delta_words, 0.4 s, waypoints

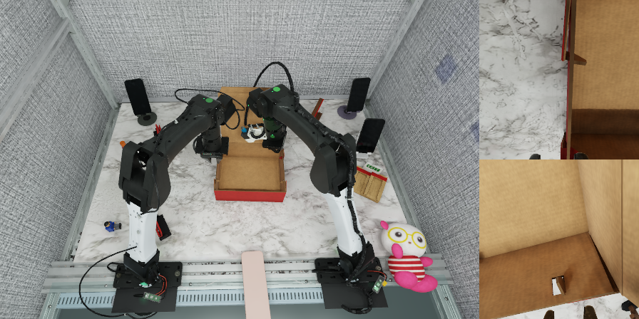R 129 734 529, 20 98 5, 26 -10 96, 16. L -88 732 479, -2 100 -1, 100 2 -4, 21. Camera 856, 0 84 55, 100 0 0

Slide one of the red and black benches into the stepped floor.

R left 3 near 5 tipnear 1 tipright 1 close 1 L right 3 up 1 away 2 tipright 1 open 1
